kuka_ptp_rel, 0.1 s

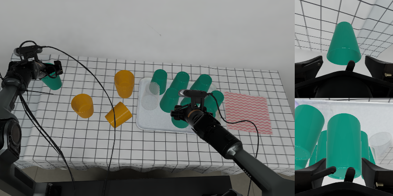R joints 32 77 -48 -31 36 51, 320 -181 147, 58 1 -81, -1 100 0, 63. L joints 5 103 -73 5 28 -13, 462 393 130, 55 16 -82, -29 96 -1, 99. Camera 5 10 838, 45 -5 -89, 4 -100 8

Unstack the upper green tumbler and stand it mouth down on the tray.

R: PTP_REL {A1 -0.21, A2 1.05, A3 1.09, A4 -2.04, A5 -1.81, A6 2.24}
R: GRIP(22.3)
L: PTP_REL {A1 -0.08, A2 0.87, A3 0.34, A4 0.62, A5 -1.03, A6 -0.78}
L: GRIP(99.8)
